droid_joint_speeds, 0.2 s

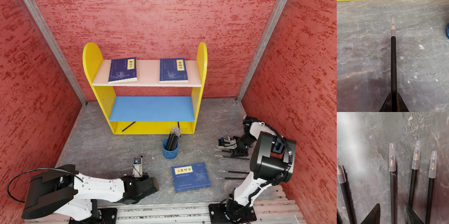R joints -22 99 62 -56 -12 -103, 270 -380 53, 2 20 -98, 99 -16 -2, 32. L joints -74 84 28 -17 -46 -66, 183 114 41, 74 1 -67, 0 -100 -2, 7. Camera -125 -22 855, 66 -2 -75, -3 -100 0

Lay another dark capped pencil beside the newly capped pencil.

[0.08, 0.08, -0.20, 0.31, -0.01, 0.04, 0.75, 0.00, 0.23, -0.12, 0.35, 0.01, 0.01, 1.00]
